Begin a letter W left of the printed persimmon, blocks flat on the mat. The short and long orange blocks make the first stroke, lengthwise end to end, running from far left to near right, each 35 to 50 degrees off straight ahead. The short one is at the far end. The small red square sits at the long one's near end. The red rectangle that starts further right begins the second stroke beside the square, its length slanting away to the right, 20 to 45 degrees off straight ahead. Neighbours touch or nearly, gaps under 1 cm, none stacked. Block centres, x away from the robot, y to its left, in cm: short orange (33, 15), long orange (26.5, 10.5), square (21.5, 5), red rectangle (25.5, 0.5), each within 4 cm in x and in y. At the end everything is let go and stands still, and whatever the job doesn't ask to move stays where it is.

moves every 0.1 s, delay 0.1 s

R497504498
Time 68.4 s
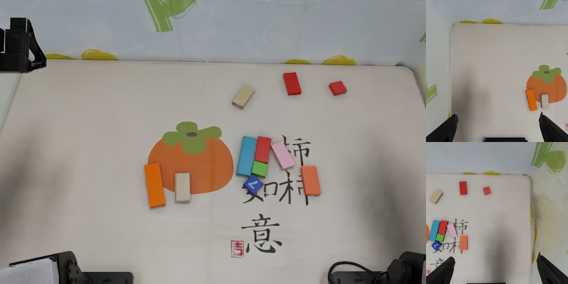C563 R592575321501587549600499499092 L431579320503590543600497498092

R495508496
R487519489501500500500
R480525483503500500500
R471535474505500500491
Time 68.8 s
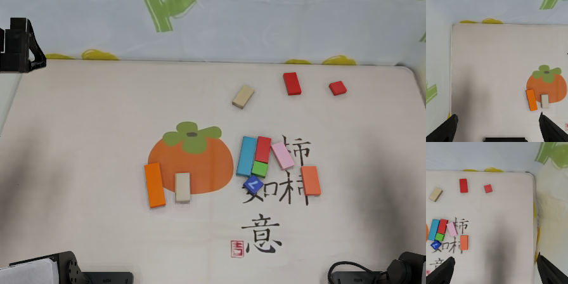C563 R589581319500587549600499501092 L431579320503590543600497498092

R468543470507501500491
R465552466507502501490
R466556465508504501494
R468559468508505501492
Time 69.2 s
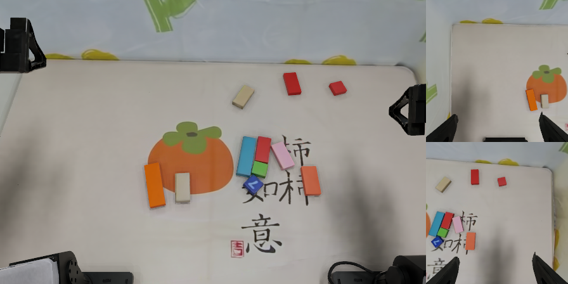C563 R574598309496582557600499508079 L431579320503590543600497498092

R471560471508507501494
R476562479508509501491
R480564486509511501494
R487562495510512501500
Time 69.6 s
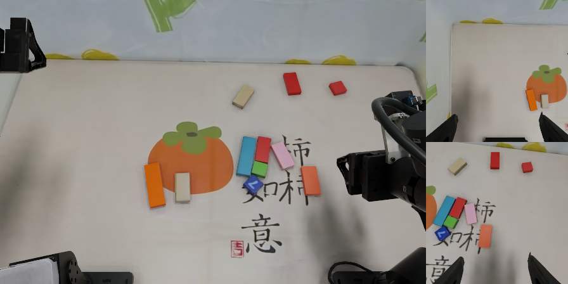C563 R559623299492577563599501513069 L431579320503590543600497498092

R491559502510512501500
R498548507508511500500
R502544507505508498500
R504530506503506498500
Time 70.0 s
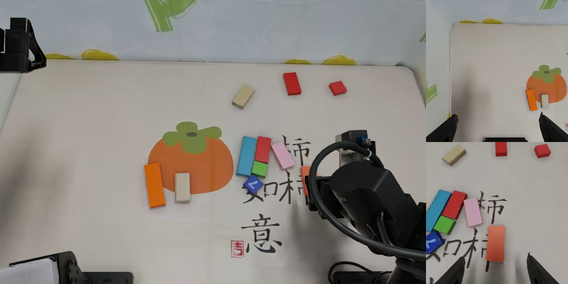C563 R555640302494572570600503505069 L431579320503590543600497498092

R504521503501503497500
R504510501501502498500
R504504500502502498500
R504501500502502499500
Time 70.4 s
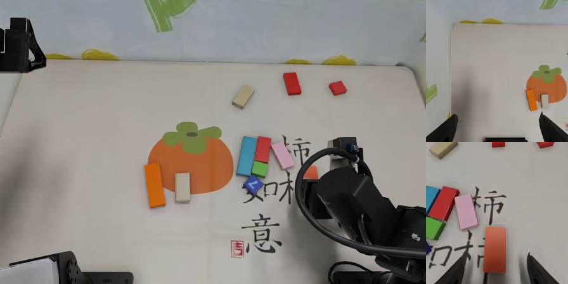C563 R556643302496572569600502504069 L431579320503590543600497498092

R503501501
R503501501
R503501500
R503501500
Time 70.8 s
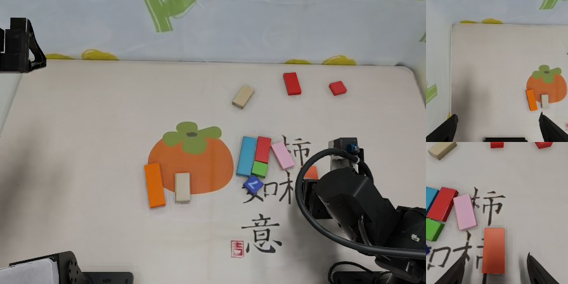C563 R556644302497571570600502503069 L431579320503590543600497498092

hold
hold
hold
hold
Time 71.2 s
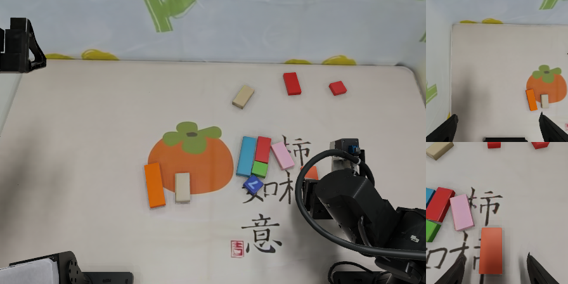C563 R557644302498571571600501502069 L431579320503590543600497498092

R498503501
R497506503
R497514505
R498520506498500498500
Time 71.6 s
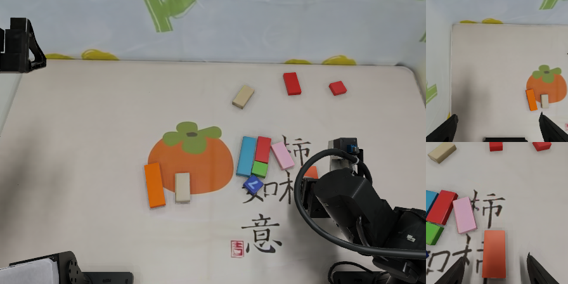C563 R555645304496569572600503503069 L431579320503590543600497498092

R501522505497500496500
R502520504497500496500
R504515503497500497500
R503510503
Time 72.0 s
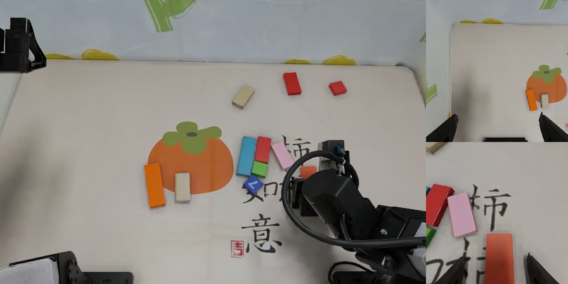C563 R554651306498570571600501502069 L431579320503590543600497498092

R503506501
R502505500
R502503500
R502503500
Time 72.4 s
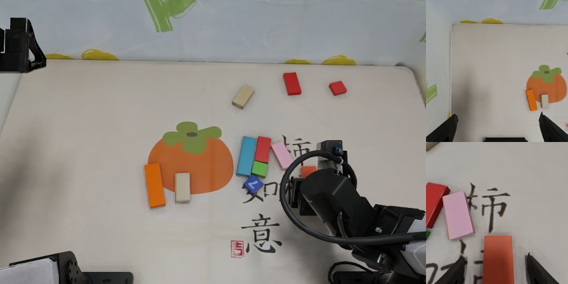C563 R554652306499570571600500502069 L431579320503590543600497498092

R502503500
R502503499
R501503499
R500502499
hold
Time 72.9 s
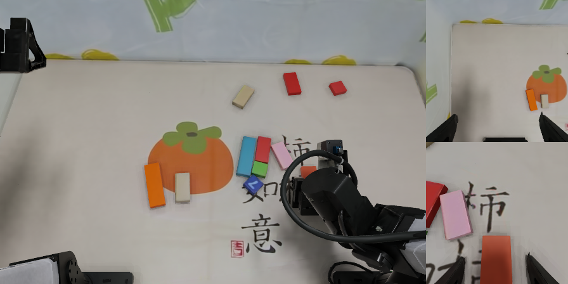C563 R554652306499571570600500502069 L431579320503590543600497498092

hold
hold
R500501500500499500460
R500501500500499500460
R501501499500500499460
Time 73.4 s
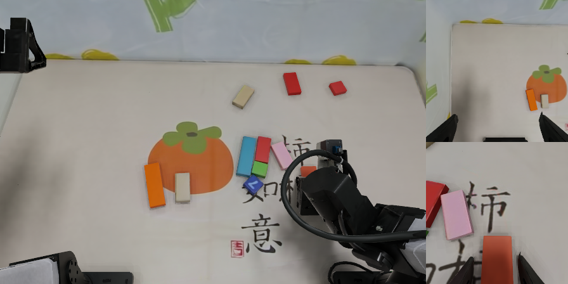C563 R554652306498571570600500503032 L431579320503590543600497498092

R501501499500500499469
R501500499500500500470
R501500499500501500470
hold
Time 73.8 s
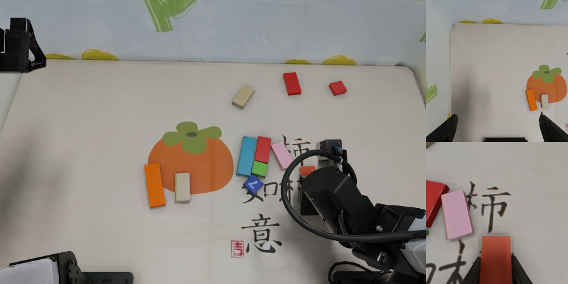C563 R554652306498571570600500503032 L431579320503590543600497498092

R499496501501500501490
R498491503503501503490
R494480506506501507490
R490469510510500510490
R489462508508500509490
R490461503505500505490
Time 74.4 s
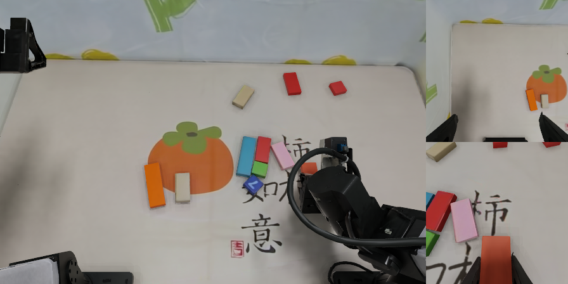C563 R554648306495568573600504503032 L431579320503590543600497498092

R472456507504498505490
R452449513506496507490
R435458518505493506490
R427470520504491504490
